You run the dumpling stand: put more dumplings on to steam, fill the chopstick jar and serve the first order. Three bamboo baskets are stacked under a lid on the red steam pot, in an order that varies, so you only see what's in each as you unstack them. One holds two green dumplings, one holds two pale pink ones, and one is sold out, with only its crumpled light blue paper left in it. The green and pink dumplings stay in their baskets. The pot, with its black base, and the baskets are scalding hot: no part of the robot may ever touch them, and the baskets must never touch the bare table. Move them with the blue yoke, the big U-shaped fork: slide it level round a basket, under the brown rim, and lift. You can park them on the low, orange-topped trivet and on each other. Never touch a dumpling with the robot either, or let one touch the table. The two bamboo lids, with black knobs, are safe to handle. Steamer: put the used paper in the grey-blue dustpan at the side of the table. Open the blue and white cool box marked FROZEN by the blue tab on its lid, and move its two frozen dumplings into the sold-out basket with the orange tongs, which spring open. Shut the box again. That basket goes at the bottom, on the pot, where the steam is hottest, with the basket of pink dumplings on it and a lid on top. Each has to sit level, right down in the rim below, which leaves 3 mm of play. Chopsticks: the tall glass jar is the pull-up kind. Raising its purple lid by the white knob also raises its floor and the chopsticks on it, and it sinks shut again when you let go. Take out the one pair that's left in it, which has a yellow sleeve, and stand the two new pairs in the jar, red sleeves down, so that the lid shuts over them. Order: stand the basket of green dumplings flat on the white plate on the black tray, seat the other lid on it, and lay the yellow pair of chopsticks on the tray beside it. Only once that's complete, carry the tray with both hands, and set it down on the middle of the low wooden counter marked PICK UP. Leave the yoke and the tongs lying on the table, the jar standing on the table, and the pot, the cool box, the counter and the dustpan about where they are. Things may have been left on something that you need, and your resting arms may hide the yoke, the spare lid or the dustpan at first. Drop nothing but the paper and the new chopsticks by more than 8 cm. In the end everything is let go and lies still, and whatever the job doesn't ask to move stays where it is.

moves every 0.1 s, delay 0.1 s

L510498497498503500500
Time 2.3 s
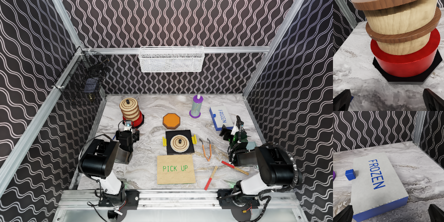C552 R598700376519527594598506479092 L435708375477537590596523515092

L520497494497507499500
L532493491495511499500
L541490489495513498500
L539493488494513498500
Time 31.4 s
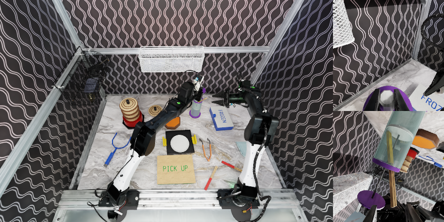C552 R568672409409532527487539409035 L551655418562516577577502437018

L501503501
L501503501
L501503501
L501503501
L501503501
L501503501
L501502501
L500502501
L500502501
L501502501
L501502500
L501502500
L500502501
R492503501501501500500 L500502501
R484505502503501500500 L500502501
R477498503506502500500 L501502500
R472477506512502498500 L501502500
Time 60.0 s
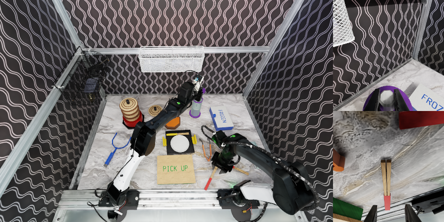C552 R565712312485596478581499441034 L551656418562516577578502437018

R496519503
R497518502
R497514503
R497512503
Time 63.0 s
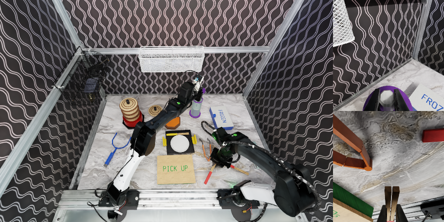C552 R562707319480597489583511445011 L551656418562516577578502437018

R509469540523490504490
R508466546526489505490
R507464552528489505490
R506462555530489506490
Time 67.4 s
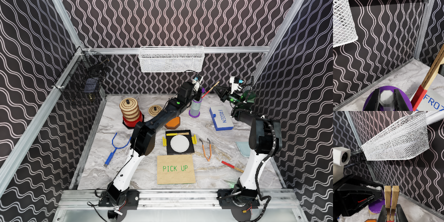C552 R567651415421485559553531579011 L550656419561516578578502438018

R501503499 L502499498
R501503499 L502499498
R500503499 L502499498
R500503499 L502499498
R499503499 L502499498
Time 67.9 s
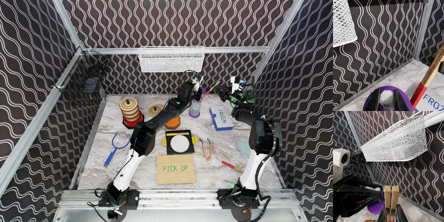C552 R568651415421484560554531579011 L550656419561516577578502438018

R499502499 L502499499
R499502499
R499501498
R499500498
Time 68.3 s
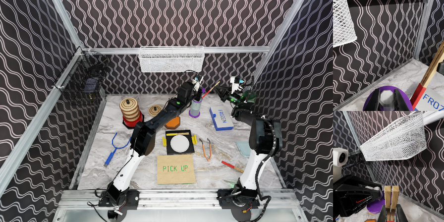C552 R568652415421485560554532578011 L550656419561516577578502437018

R499500498
R499499498
R499498498
R499498498
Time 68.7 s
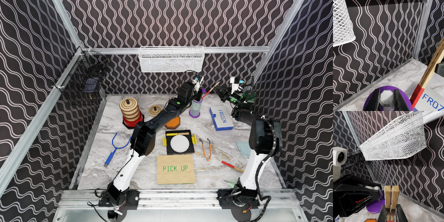C552 R568652415421486560554533578011 L551656418562516577578502437018

R499498499
hold
hold
hold
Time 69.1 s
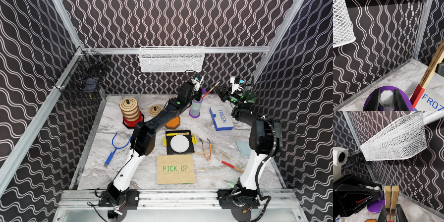C552 R568652415421485560554533578011 L551656418562516577578502437018

hold
R495512501
R491523503500500500490
R488529503
R488532505
R485536506
R485537507
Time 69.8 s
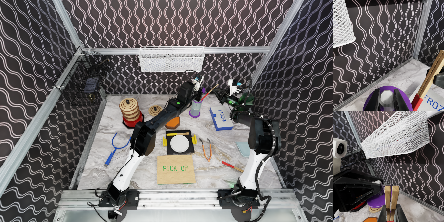C552 R566656414421486559553533578011 L551656418562516577578502437018

R485537507
R486536506501503500490
R487534506501503500490
R487534506501503500490
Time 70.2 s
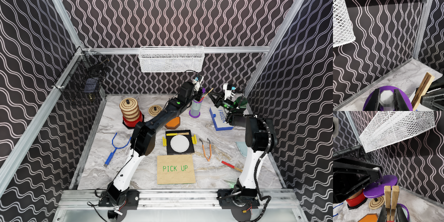C552 R561665414420486559552534578011 L551656418562516577578502437018

R493519505502503500490
R497506504
R499502503502501500518
R499502503502501500518
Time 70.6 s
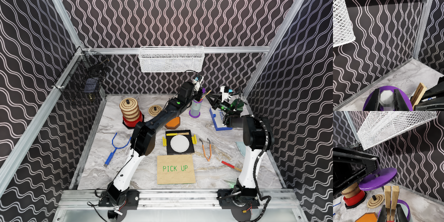C552 R559668414421486560553534578012 L551656418562516577578502437018

R499502503502501500515
R499502503
R499502503
R499502503
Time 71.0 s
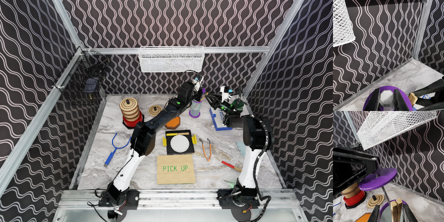C552 R559668414421486560553534578027 L551656418562516577578502437018

R506496497503501500500
R512489490504500500500
R518490485
R521492482
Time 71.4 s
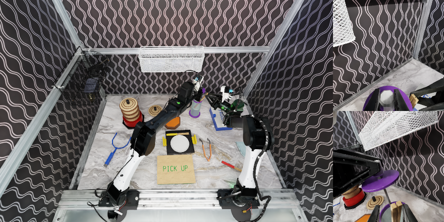C552 R560667413421484560553531579027 L551656418562516577578502437018

R518490483
R514488484
R509490485501497499500
R508492486
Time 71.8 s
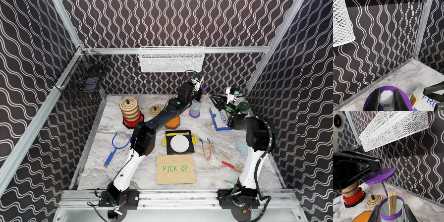C552 R566666410422483561554530578027 L551656418562516577578502437018

R507494489
R503498493499498500500
R501501496498498500500
R499504498497499500500
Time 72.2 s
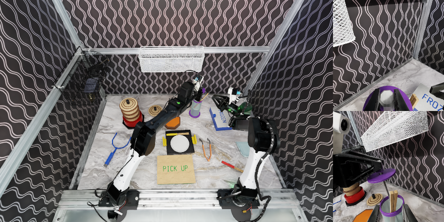C552 R568665409422483560554529579027 L551656418562516577578502437018

R499507500496499500500
R499507500496499500500
R500507500496499500500
R500506500496499500500
R500506500496499500500
R499506500496499500500
R499506500497499500500
R499505499
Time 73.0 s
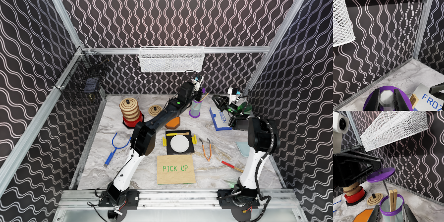C552 R568666409422484560554531578027 L551656418562516577578502437018

R500503499
R500503499
R499502499
hold
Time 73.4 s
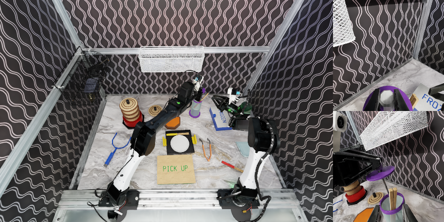C552 R568667409421485560554532578027 L551656418562516577578502437018

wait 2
R502503495497502502500
R504504491494505503500
R507505484489509506500
R511498481488513507500
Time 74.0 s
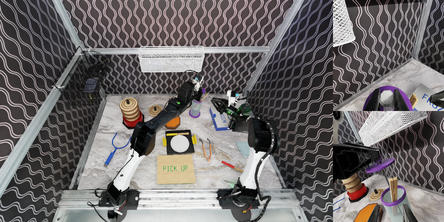C552 R567671407422488561554538576027 L551656418562516577578502437018

R515495479486516509500
R517498479484518510500
R519503480482519511500
R521507480481520511500
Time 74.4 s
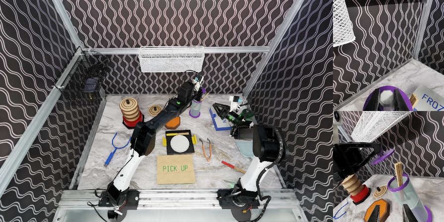C552 R569672397430494571559552562027 L551656418562516577578502437018

R522508481480521511500
R522509480479521511500
R522510479479521511500
R521513478479520512500
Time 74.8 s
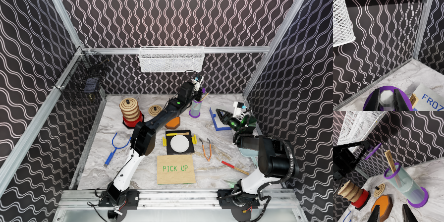C552 R573674389444504582562567540027 L551656418562516577578502437018

R520516478478520512506
R520517477477520512506
R519517476477520512500
R518518474477520512500
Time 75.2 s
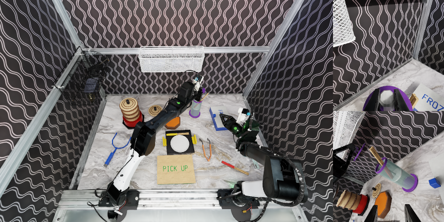C552 R578677380458516589560579514033 L551656418562516577578502437018

R518521473476520512500
R518523472475520512500
R517524471475519512500
R516525470475519512500
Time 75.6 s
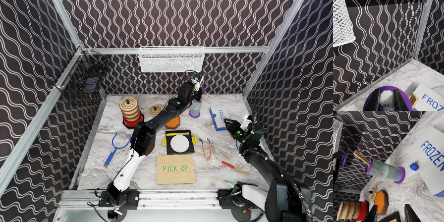C552 R583680372471531591552584488033 L551656418562516577578502437018

R515524469475519512500
R515521469476519511500
R515516470477519511500
R515511471478519511500
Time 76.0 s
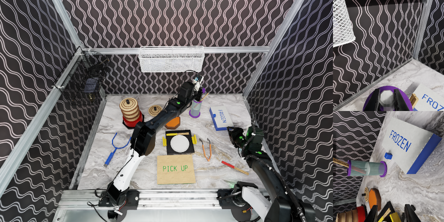C552 R587688361482550584539583459033 L551656418562516577578502437018

R516508471479519510500
R516508470479519510500
R517509469479519510500
R517509468479520510500
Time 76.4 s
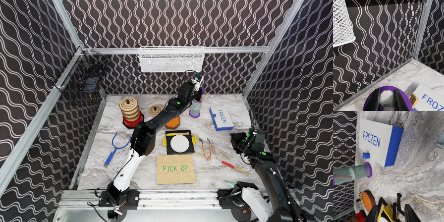C552 R590692352488567574523574437033 L551656418562516577578502437018

R515508468479519510500
R515508467479519510500
R515508467479519509500
R514509466478519509500
